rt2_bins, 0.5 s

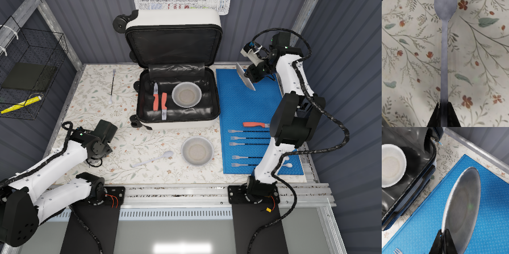R 459 -300 203, 50 38 -78, 61 -79 0, 4. L 157 336 52, 28 43 -86, 70 -70 -12, 9. Camera -179 -47 827, 52 -1 -86, -1 -100 1

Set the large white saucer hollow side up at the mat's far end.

0 145 118 99 74 100 163 255 128 128 128 128 128 128 255
